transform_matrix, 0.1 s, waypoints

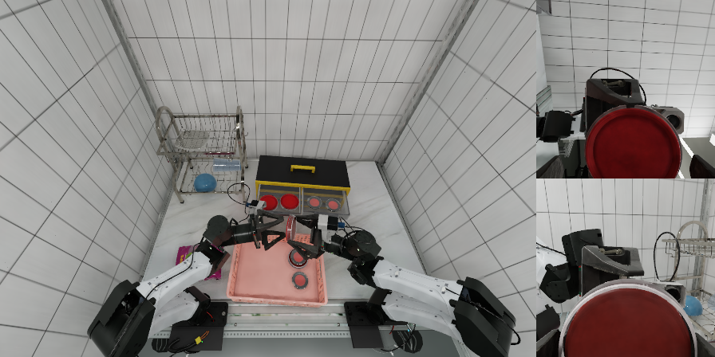R 174 -14 295, 26 94 22, 96 -26 -2, 81. L 185 23 289, 12 -99 11, 7 12 99, 91. Camera -124 68 886, 64 0 -77, 0 -100 0
right matrix: -0.036 0.965 0.261 0.174 -0.222 -0.263 0.939 -0.014 0.974 -0.025 0.224 0.295; gripper: 0.081
left matrix: 0.991 0.072 0.117 0.185 0.108 0.119 -0.987 0.023 -0.085 0.990 0.111 0.289; gripper: 0.091

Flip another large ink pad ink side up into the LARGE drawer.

right matrix: -0.039 0.965 0.260 0.174 -0.218 -0.262 0.940 -0.014 0.975 -0.020 0.220 0.295; gripper: 0.070
left matrix: 0.990 0.056 0.128 0.185 0.120 0.124 -0.985 0.023 -0.071 0.991 0.116 0.292; gripper: 0.092
